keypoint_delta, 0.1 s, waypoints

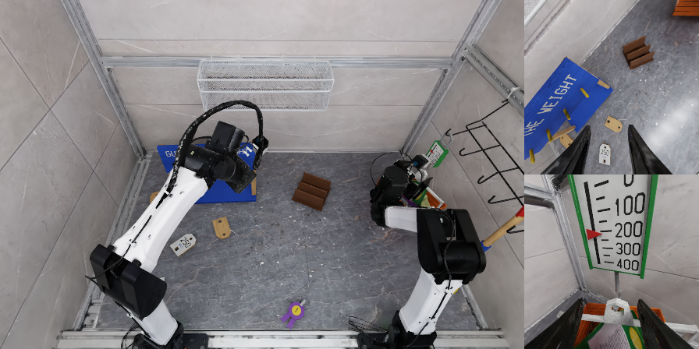R 511 678 581, 85 -1 52, 52 7 -85, 67. L -47 599 503, 28 79 54, 68 23 -69, 46. Camera 891, 1 77 64, 100 -1 0

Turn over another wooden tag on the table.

R499521495499516504503502495 L501499500495500503501501496
